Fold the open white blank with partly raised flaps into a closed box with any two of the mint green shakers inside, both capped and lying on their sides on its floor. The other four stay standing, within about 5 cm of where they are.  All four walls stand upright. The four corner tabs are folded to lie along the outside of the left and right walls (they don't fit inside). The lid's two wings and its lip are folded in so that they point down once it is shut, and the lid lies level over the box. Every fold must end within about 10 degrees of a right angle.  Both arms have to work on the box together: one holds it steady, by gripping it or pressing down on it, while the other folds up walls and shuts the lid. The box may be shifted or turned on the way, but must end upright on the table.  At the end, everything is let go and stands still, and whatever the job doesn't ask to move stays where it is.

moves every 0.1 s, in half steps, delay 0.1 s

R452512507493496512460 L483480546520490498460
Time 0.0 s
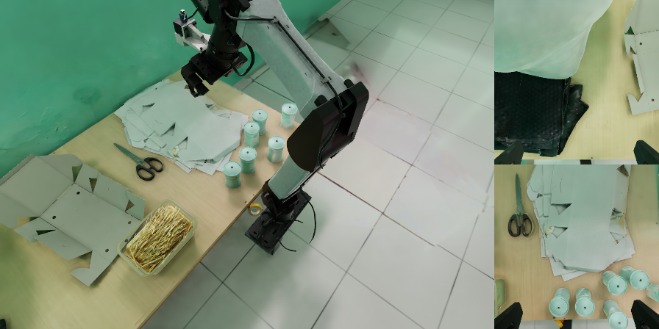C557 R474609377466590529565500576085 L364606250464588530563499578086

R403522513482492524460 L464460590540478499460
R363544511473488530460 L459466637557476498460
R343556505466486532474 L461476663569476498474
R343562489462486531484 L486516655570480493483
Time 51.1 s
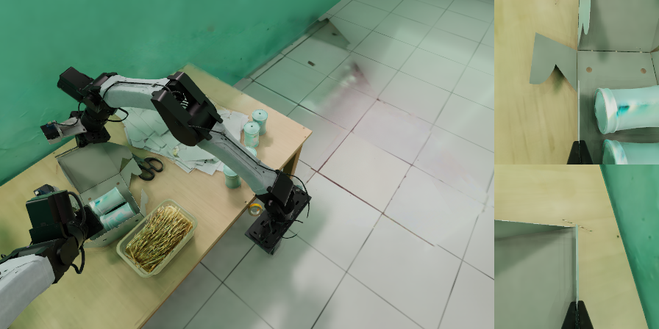C557 R373662371436575486445467576002 L391665316463574556581495559002

R481476513539498535498 L503504500
R493478502531498526498 L503504500
R502484494521500515499
R504482493514500509499
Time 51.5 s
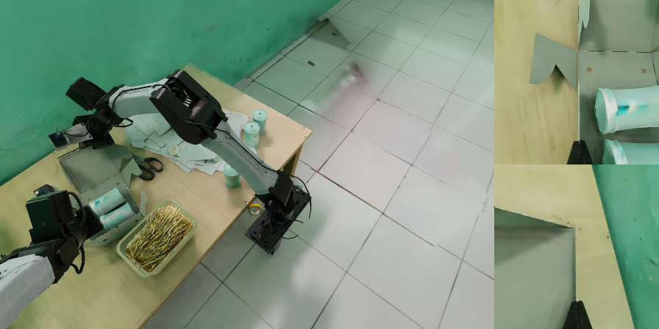C557 R372665373428569495448452571001 L391665316463574556581495559002

R504482493509498505499
R504480493506498502499 L503504500
R504480493506498502499
R504480493506498502499
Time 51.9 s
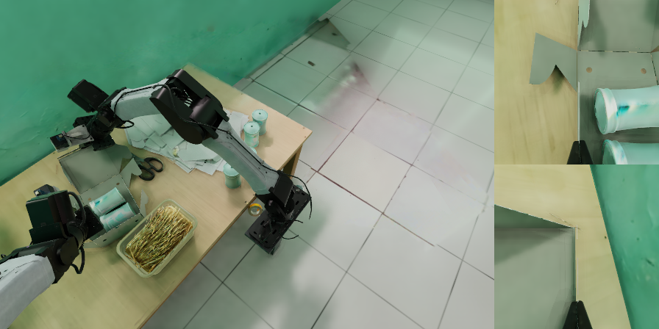C557 R372665373427568496449450570001 L391665316463574556581495559002

R504480493506498502499
R504482493
R502484494
R503488497
R501492498
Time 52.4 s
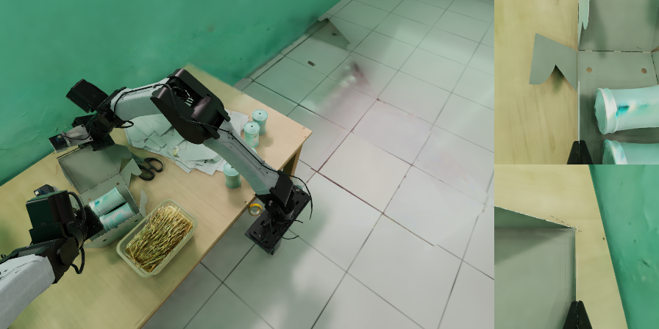C557 R373663372427568497449449569001 L391665316463574556581495559002

R500494500
R500496500
R500496500
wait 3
R500498500500500500521
R502498501500500500521
R502498501499502502515
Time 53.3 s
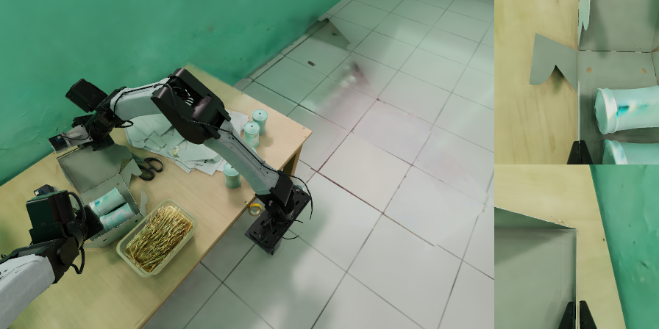C557 R373663371427569497447448567021 L391665316463574556581495559002

hold
R506492502496506502500
R512484505497506503500
R526472503492508504500
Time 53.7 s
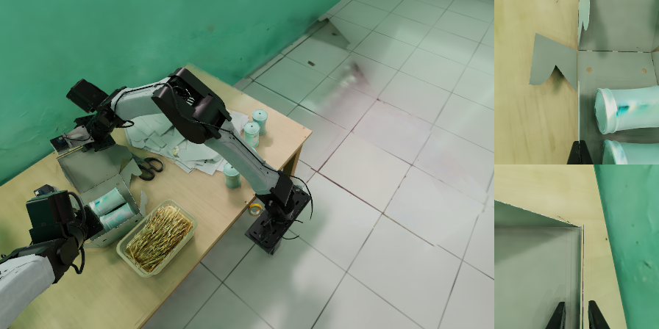C557 R375662370428569496447448567021 L391665316463574556581495559002

R537460505487512503500 L501502498498498499499
R543462505469522500522 L500502497497496500499
R549470510451530496522 L499502494497492500499
R554492516428542490511 L502500491496486502499
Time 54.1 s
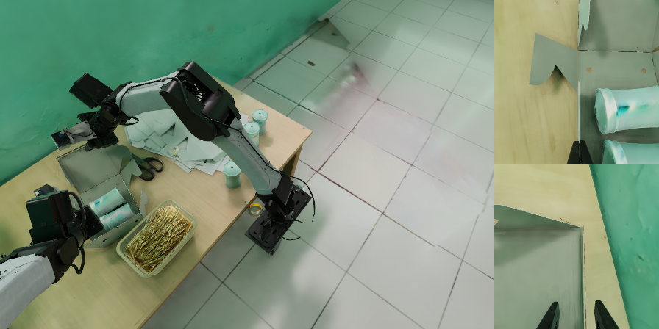C557 R380655370427568494451454574043 L391665316463574556581496559002

R557510516415548484500 L505500488496482502499
R557518513406552479500 L506500489497478503499
R558516509403552479500 L506500489497476503499
R556508505403552479500 L511500493499480502499
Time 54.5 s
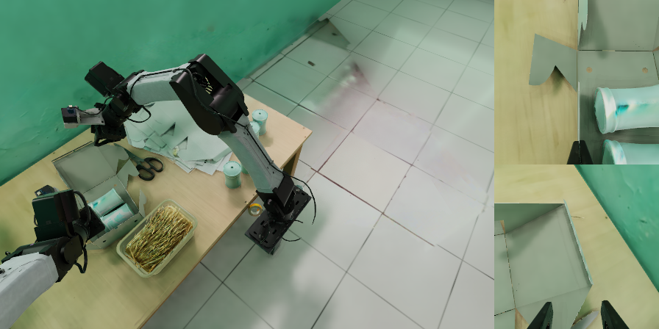C557 R389655373429569485470490595043 L390665315457574551576500565002

R556502505403552479500 L514502499501484498499
R554500503404552478500 L514504502503490497499
R553500502404550478500 L516504506502496494499
R551504501408548476500 L518506507504498493499
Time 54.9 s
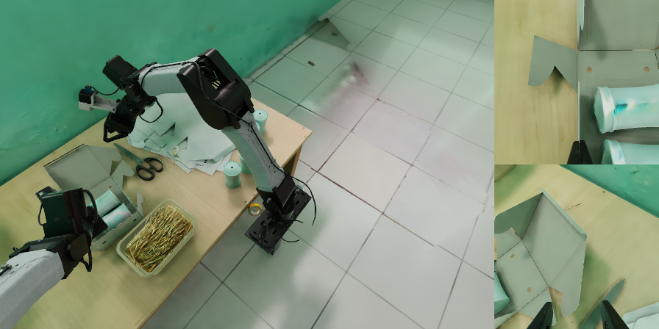C557 R397655375430566474496533594043 L390665314452574547573503569002

R547506503414544475500 L518504507504498493499
R530522499433532478500 L518504507504498493499
R512536492450522482500 L518504507504500493499
R499546489467510486500 L516504508504500493499
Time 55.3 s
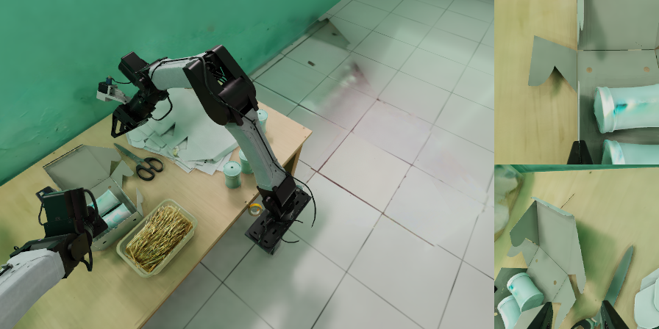C557 R402654377429562466515560578043 L390665314452574547572503569002

R492558491477504486500 L518504507505500491499
R494558492485502487500 L518504507504500493499
R494550495488502490500 L516504508504500493499
R493534496491502492500 L518504507505500491499
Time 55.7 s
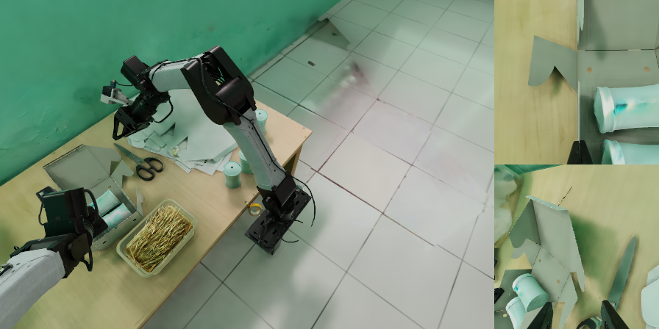C557 R402658376431562463518564574043 L390665314452574547572503569002

R493528499492502494500 L516504508505500491499
R493530499492502494500 L518504507505500491499
R493528499492502494500 L518504507505500491499
R494526501494500495500 L518504507505500491499
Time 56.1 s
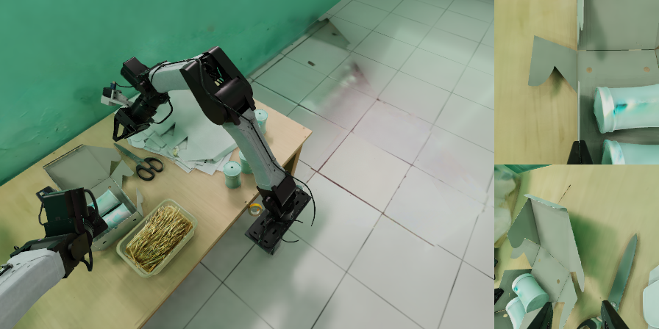C557 R402660376432563462520565573043 L390665314452574547572503569002

R496514502 L516504508505500491499
L516504508505500491499
R500496500 L516504508504500493499
R500496500 L518504507504500493499
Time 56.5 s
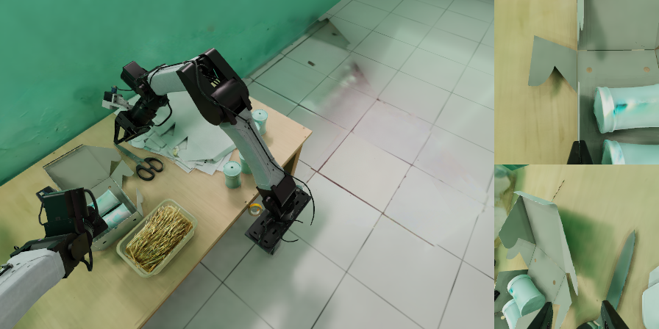C557 R401662376433563462521566572043 L390665314452574547572503569002

L516504508504500493499
L516504508505500491499
L516504508505500491499
L516504508505500491499
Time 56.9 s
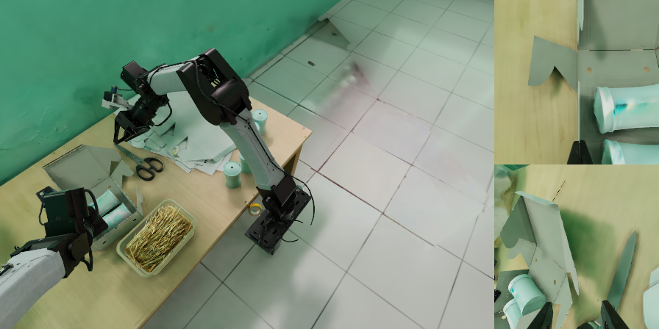C557 R401662375433563461521566572043 L390665314452574547572503569002

R482504493499498502500 L513504506505500491499
R465510486496496505500 L507504504505502491499
R454524477497494503500 L504504501505500491499
R453538472497492500500 L503504500504500493499
R462538474498492499500 L504504501504502493499
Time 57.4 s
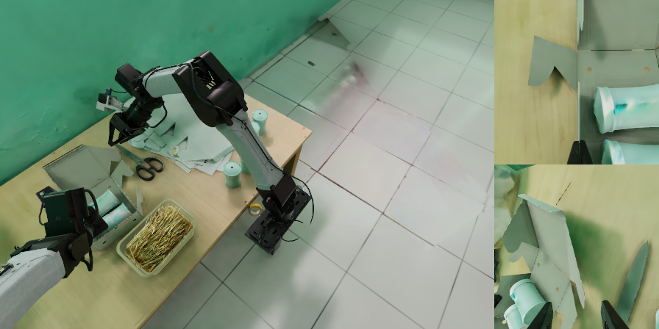C557 R396664372434562458518568572043 L390665314452574547572503569002

R464532481500494500500 L504504501504500493499
R477514486502496501460 L506504499504500493499
R483500489502498501460 L506504499504500493499
R489496494503502500479 L506504499504500493499
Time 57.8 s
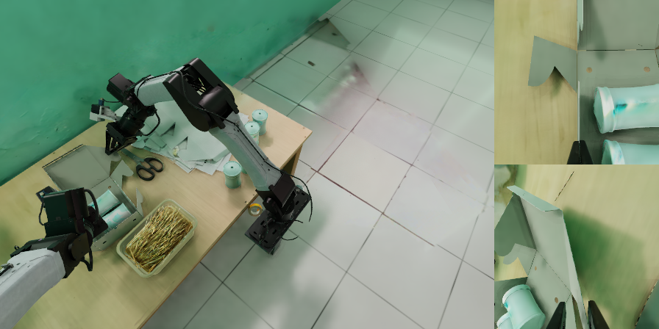C557 R391667368435561454516569570002 L390665314452574547572503569002

R496502502507504498500 L506504499504500493499
R499506507515514489500 L506504499504502493499
R501508511524522481500 L506504499504502493499
R505504509538536467499 L506504499504502493499
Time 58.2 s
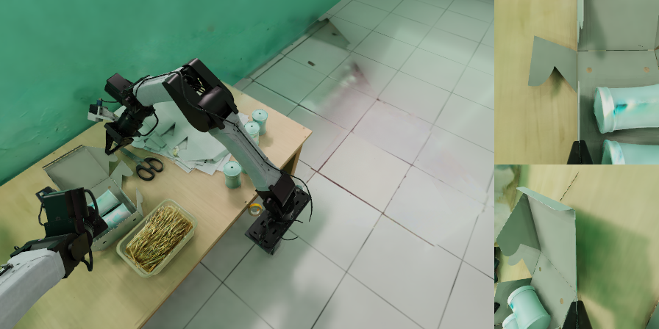C557 R391666368436565458521567572001 L390665314452574547572503569002

R511502509551548457499 L506504499504502493499
R515500507559554450499 L506504499504502493499
R520500507562558447499 L507504501504502493499
R526500506560558446499 L507504501504502493499
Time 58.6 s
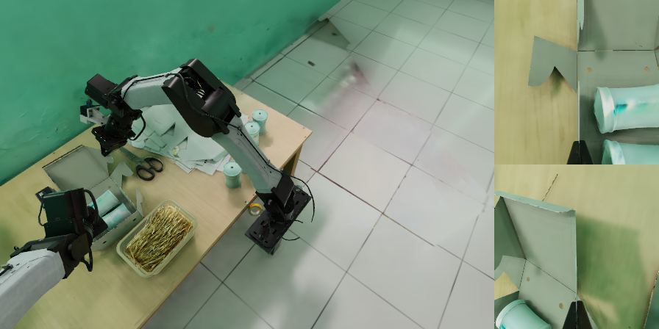C557 R390664365445582484543545578001 L390665314452574547572503569002

R532500506560560443499 L504504501504502493499
R530498504560558446499 L506504499504502493499
R530500504558556446499 L507504501504502493499
R522500505550548458499 L507504501504502493499
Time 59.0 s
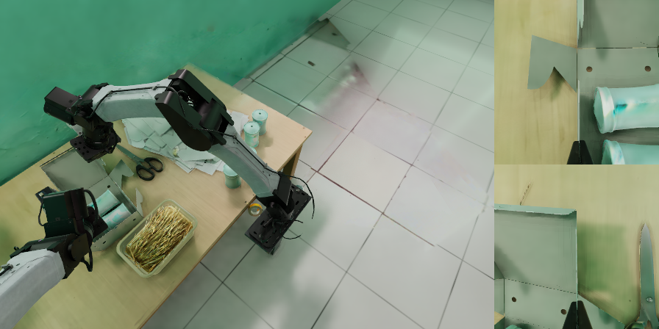C557 R388661360464591519566511574001 L390665314452574547572503569002

R513492500544540469499 L506504502504502493499
R515474497534526487499 L506504502504502493499
R514458493527516499499 L507504501504502493499
R523450491519510505499 L507504501504502493499
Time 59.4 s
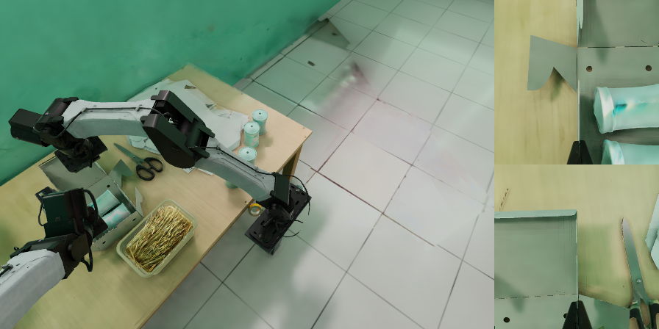C557 R387659358476589538576493565001 L390665314452574547572503569002

R531438484516508508499 L507504501504502493499
R540430474514506509499 L507504501504502493499
R545428467512504507499 L506504502504502493499
R549442463509504505499 L507504501504502493499
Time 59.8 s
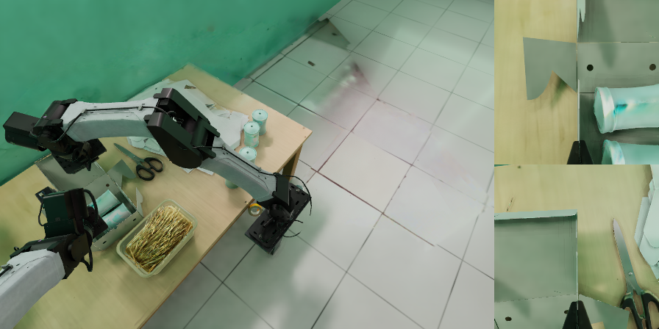C557 R390652355472586542577493564001 L390665314452574547572503569002

R550458461507504501499 L506504502504502493499
R550472461506504499499 L506504502504502493499
R549484463 L506504502504502493499
R543492470503502497499 L506504502504502493499
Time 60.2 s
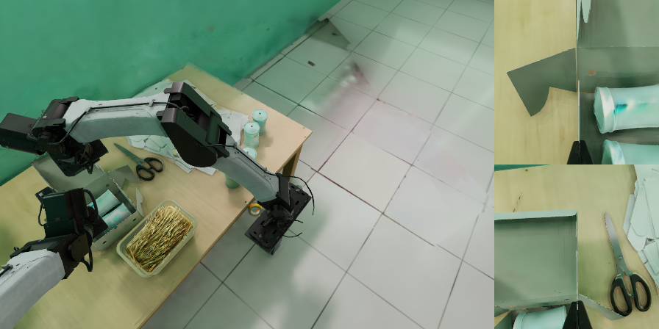C557 R396646348471585545577493563001 L390665314452574547572503569002

R534498478 L507504501504502493499
R526502488 L506504502504502493499
R520504491 L506504502504502493499
R518504494 L507504501504502493499
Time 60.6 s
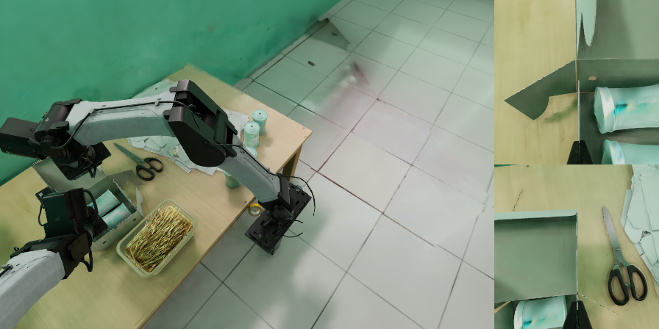C557 R397645347471584545577493563001 L390665314452574547572503569002

R519506495 L506504502504502493499
R519504495 L506504502504502493499
R519504495 L507504501504502493499
R515504494 L507504501504502493499
R511504499 L506504502504502493499
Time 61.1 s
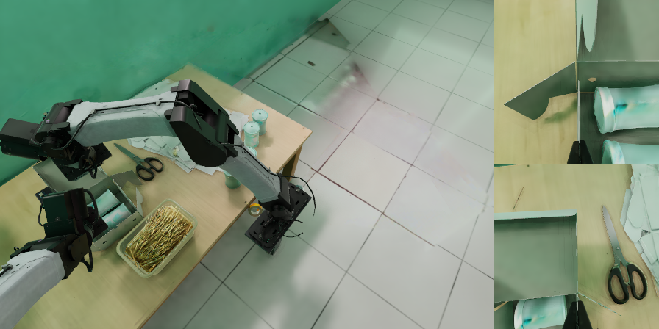C557 R398645346470584545577493563001 L390665314452574547572503569002

R509506502 L506504502504502493499
R507506504 L507504501504502493499
R507506504 L507504501504502493499
R505506504 L506504502504502493499
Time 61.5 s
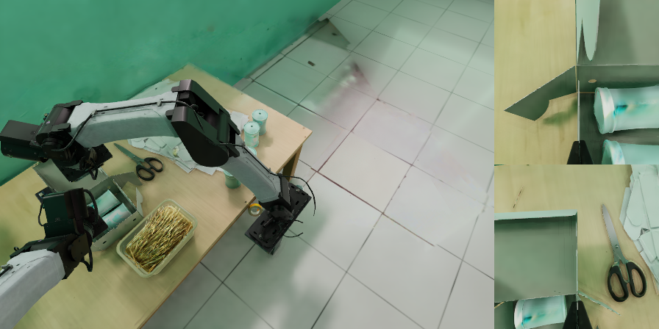C557 R398645346470584545577493563001 L390665314452574547572503569002

R505506504 L506504502504502493499
R505506504 L506504502504502493499
R505504504 L506504502504502493499
R505504504 L507504501504502493499
R505504504 L507504501504502493499
R505504504 L507504501504502493499
R503504503 L507504501504502493499
R504504501 L507504501504502493499
R504504501 L507504501504502493499
R504504501 L507504501504502493499
R504504501 L507504501504502493499
R503504500 L506504502504502493499
R503504500 L507504501502502494499
R504504501 L507504501502502494499
R504504501 L507504501504502493499
R503504500 L506504502504502493499
R503502500500498497529 L504502501502502494523
R504500501500498497529 L503502500502502494523
R496496502502498501519 L502494507505502494516
R474484500501498511500 L494454539524500499500
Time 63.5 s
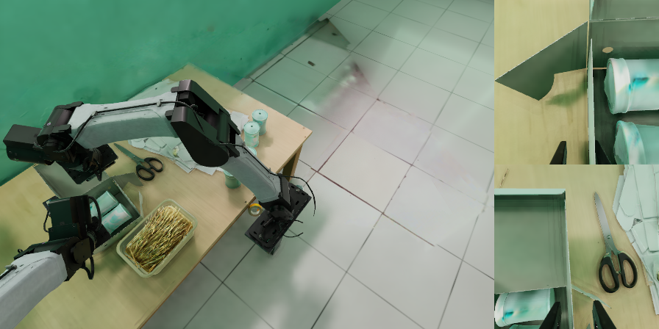C557 R404648345479587545576486563029 L392674305456583535573510567023

R464466499502496520500 L490420559539500504500
R460454498502496525500 L493404562545502506500
R453424494502488535500 L499388554540514508500
R446398489501482543500 L506374546536524509500
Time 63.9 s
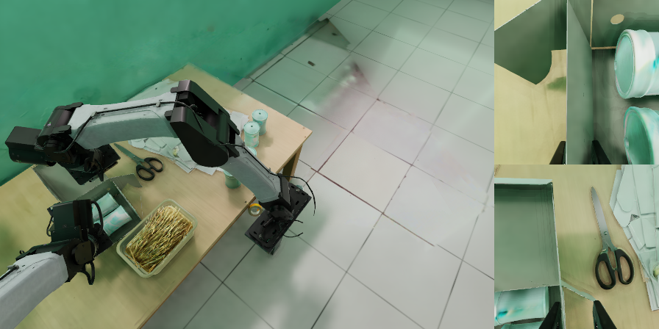C557 R404648345480587545577486563029 L393674303457584534574511566023

R444382495500460550485 L505372544515550510507
R440368500501440558485 L504382539495572512507
R449380512503418559492 L496392539483590512500
R450388526504406561500 L495394543481604510500
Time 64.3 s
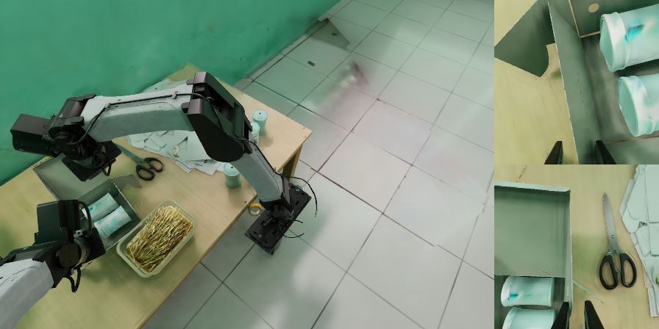C557 R406642345464587534564496577015 L394668299467589530589519541029

R446406533507398560500 L497402541485610506500
R439412530509394562500 L498414537487612503500
R429432527511390561485 L500428534494614498500
R421446526513390563485 L502432533501614496500
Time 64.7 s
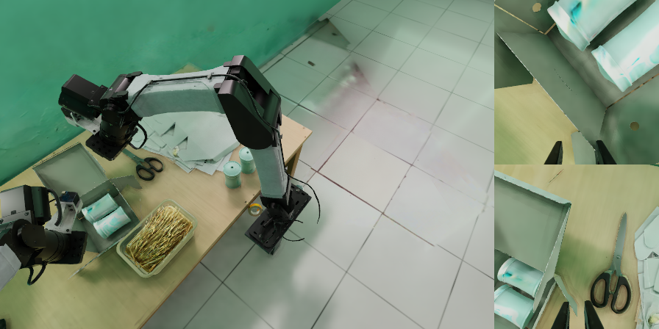C557 R407643354444583505525511596001 L394662295489598519597515481029

R421462526513390563500 L503434534512614492500
R422486529514392558500 L501434537520612488500
R425498531512396554500 L501438540530610486500
R422488537511400559500 L500442541537608484500
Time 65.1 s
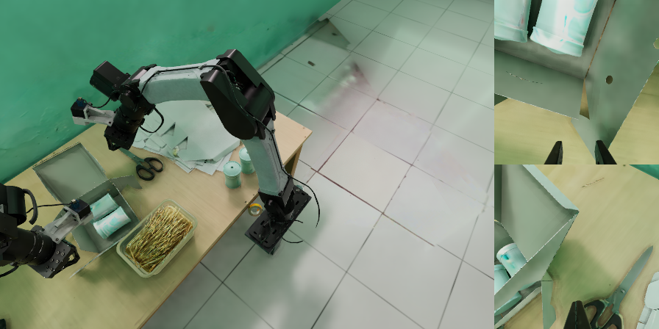C557 R403653361440576474482519596000 L395661291511599511576499435029

R418476536511410559500 L497448541545600483500
R419476532511422553500 L494454542550592484500
R413482517511438546500 L486458548550566490500
R411486504511450540500 L478462555547544497500
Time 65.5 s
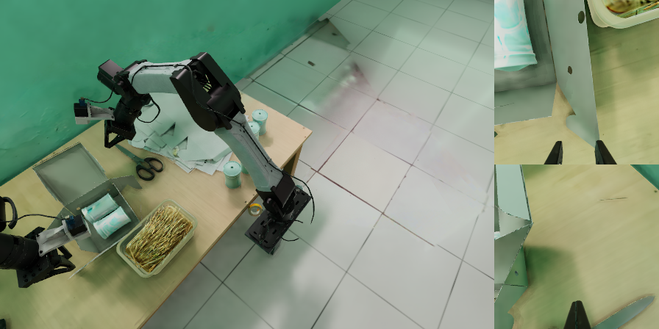C557 R393658368442568455454518587000 L396662288529595508548493412029

R410484490512462539500 L477458562544524503500
R407480480513470537500 L476454566540512508500
R414472465512478536500 L475454568539506509500
R420466462510484535500 L475454568538502511500
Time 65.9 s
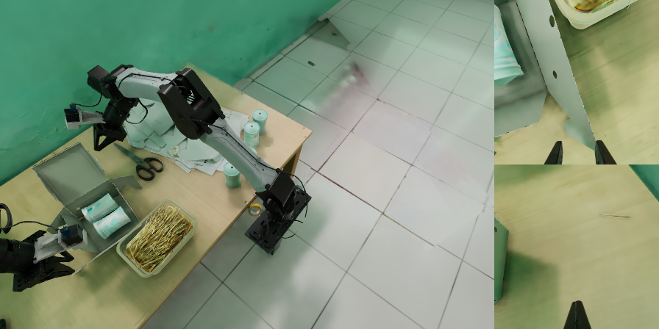C557 R383664366444565449443514581000 L396662287534594508538494408029

R435462469510486532500 L474456566537500512500
R443458478510490532500 L475456565535498511500
R451458493510492532500 L474460559532498511500
R459458502509494530500 L479468547528498510500
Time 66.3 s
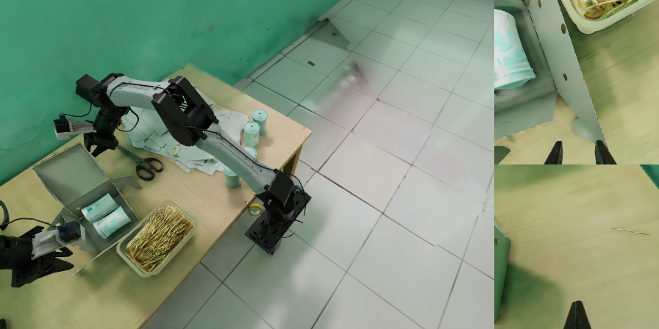C557 R380664361445565447440513579000 L395659292533593516538502408029

R462458505510494529500 L483476533521500509500
R465458505508494528500 L488484521515500507500
R465458505508494528500 L491492514508500506500
R465458505508494528500 L495498506
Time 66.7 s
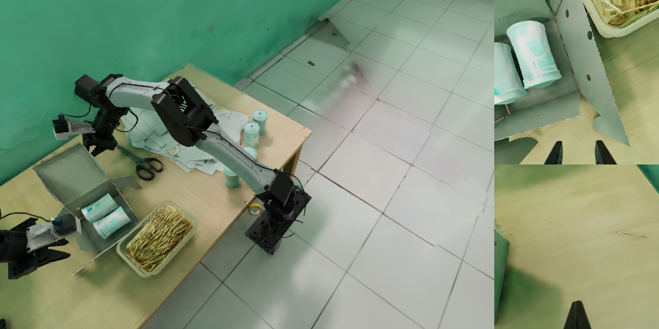C557 R379664361445565447440513579000 L394656295530593523538510408029

R466460503508494528500
R471464504508494522500
R477468502506496518500
R485474503505496512500
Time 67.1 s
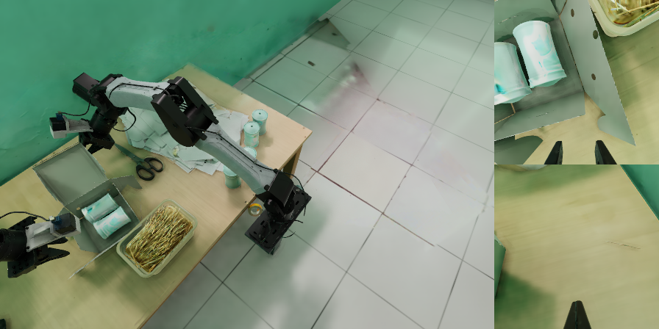C557 R376661361440561448438506578000 L393656296530592523538511408029

R493492502505498507500
R499496502
hold
hold
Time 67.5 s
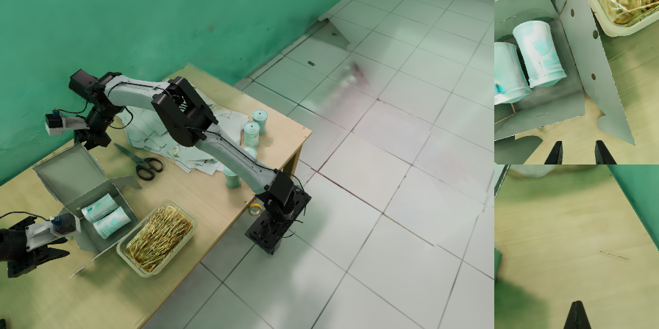C557 R375659361439559448437503577000 L393656295530593523538511408029

R503502500
R503502500
R503502500
R504502501
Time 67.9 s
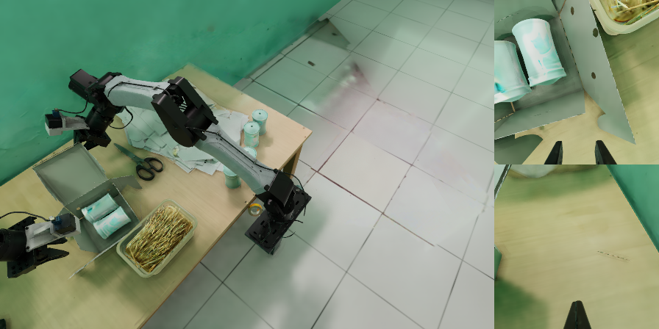C557 R375659361439559448437502577000 L393656295529593523538511408029

R504504501
R504502501
hold
R500496503
R500496503
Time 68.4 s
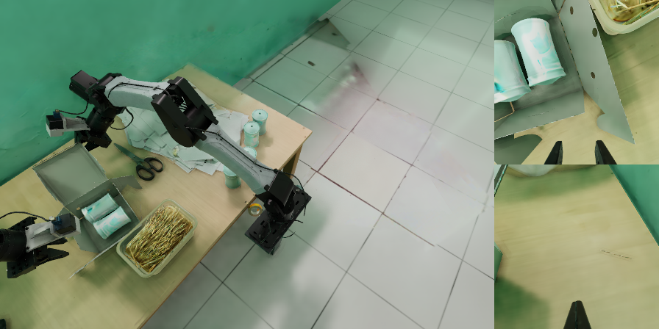C557 R375660361439560448437503577000 L393656295529593523538511408029

R500496503 L494486501497482500500
R499496502 L489472501494466501500
R499494502 L484464510497438503500
R499494502 L482466519501418506500
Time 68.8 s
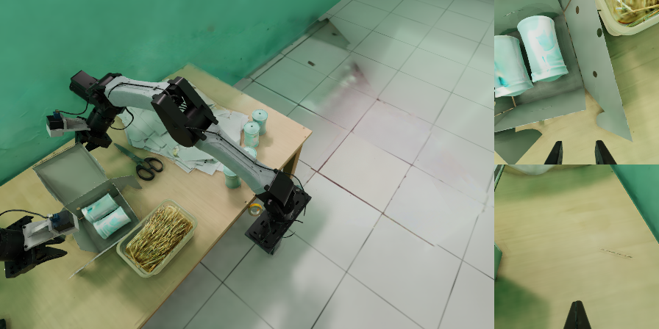C557 R375660361439560448437504578000 L391652296524594526553511416029

R499494502 L484478523505404504500
R499494502 L490492525506400499500
R499494502 L493502528512400495500
R499494502 L490502531516398493500
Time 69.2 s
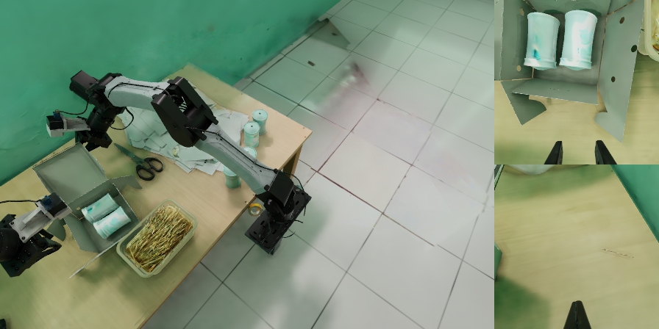C557 R375660361439560448437504578000 L392648297509593536584513447029

R499494502 L487500531525400489500
R499494502 L485496534530400489500
R499494502 L485498534537402484500
R499494502 L486498533541404482500
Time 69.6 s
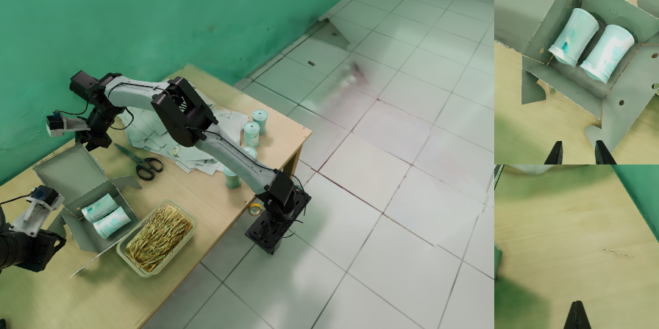C557 R375660361439560448437504578000 L392648298496590544598512485029

R499494502 L488498534546408479500
R499494502 L488496534550410477500
R499494502 L486494533556412474500
L487494531558414470500
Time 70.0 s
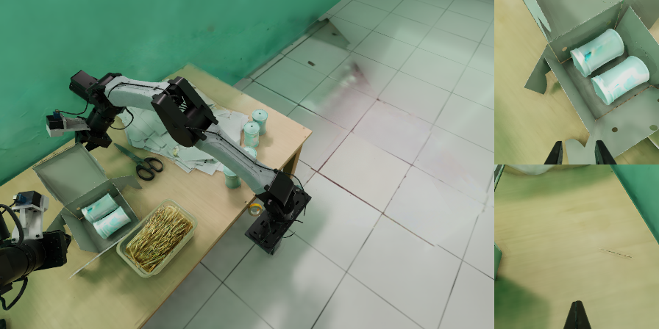C557 R375660361439560448437503578000 L393650298485582555596499527029

L490498525558422470500
L491500521557428469500
L494508513543448479500
L495510509530464486500
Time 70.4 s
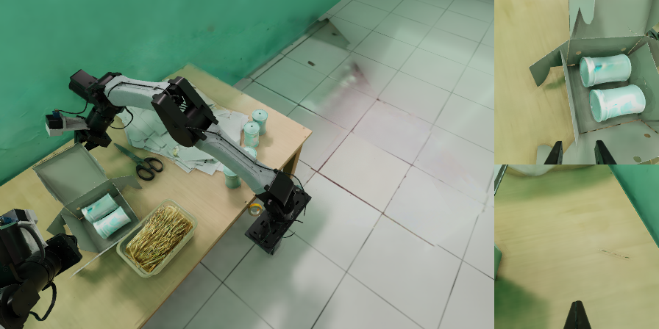C557 R375660361439560448437503578000 L395654297477574564581478555029

L494502513522478495500
L491494514517486498500
L491492514514492502500
L491492511510494503500
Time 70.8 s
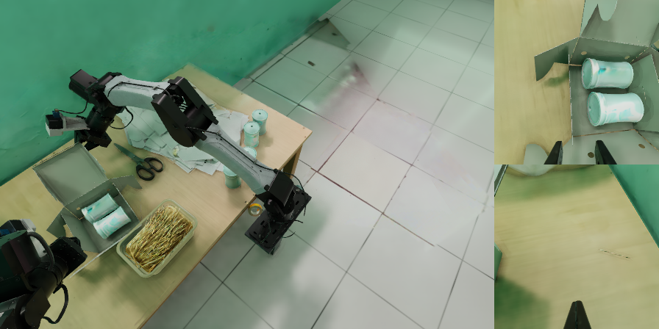C557 R375660361439560448437503578000 L395655298475571566576472559029

L491496511510494503500
L492498509507496504500
L494498508507496504500
L495496509506498502500
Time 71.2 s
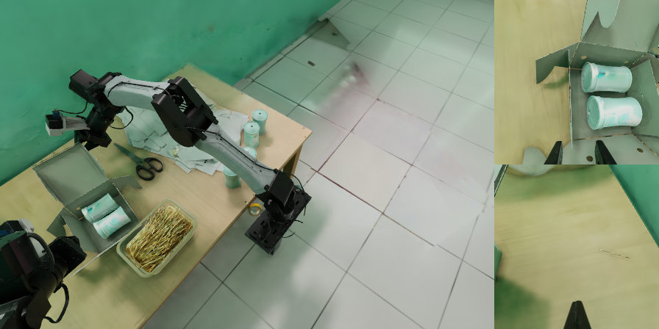C557 R375660361439560448437503578000 L394654298473569567575471560029

L498498506
L499500504
hold
L501506498
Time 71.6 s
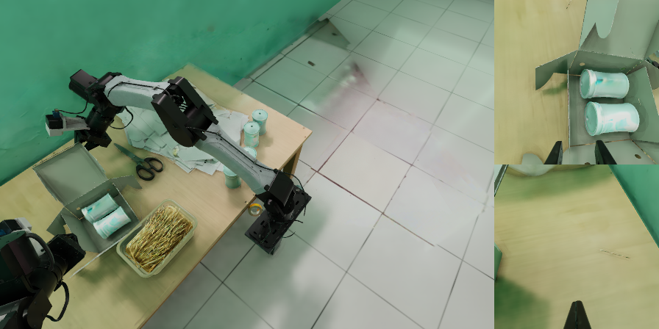C557 R375660361439560448437503578000 L394653299472567569575470559029

L501506498
L501506498
L501506498
L501504498
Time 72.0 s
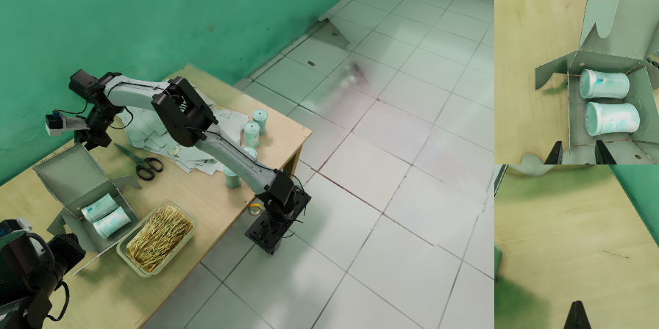C557 R375660361439560448437503578000 L394654299472567568575470559029

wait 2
R518498510499498502500 L496522505491500498500
R536496522499496502500 L491540514484500497500
R554494529499494502500 L488552521480500496500
R569496539497494500500 L483542530483498499500
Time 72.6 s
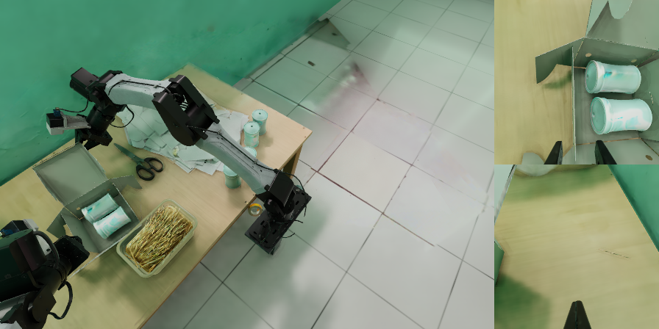C557 R379657365438560449436501577000 L393663300475575561574474562029

R575496523496492499500 L480524533488498498500
R574492499496488499500 L482520532490500500500
R571484468496488499500 L487510525
R566476451494488501500 L489504517
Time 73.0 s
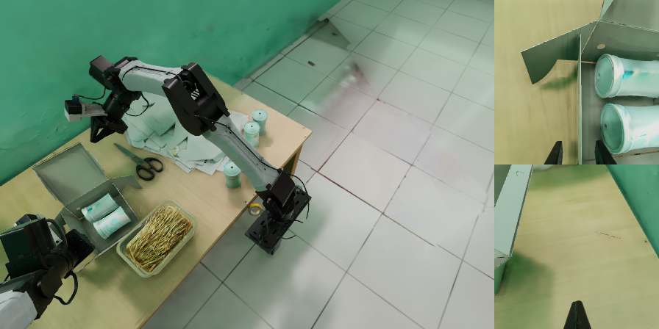C557 R390653368439560448435500576000 L392669303476579556573477564029

R565474437494492501500 L491496511499500502470
R559474435496496502500 L491490511500500503470
R556482432494496501500 L488488508499498504488
R550484430496496499500 L488490505498496506500
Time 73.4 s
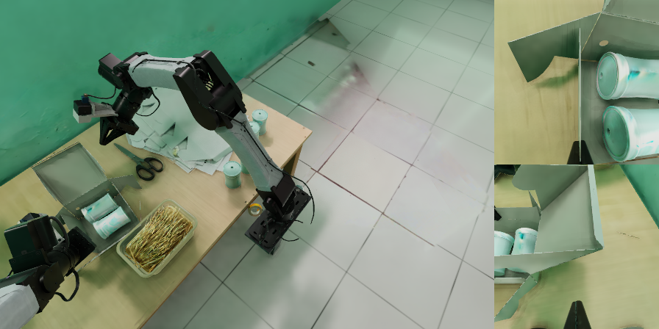C557 R400647360440560447434500575000 L392669304476580555573477564002

R540494442494498498500 L488488505493492512500
R533504454491498495500 L491488505487488515500
R517514473492500494500 L495488509483488520499
R508522484492500494500 L497486510483486520499
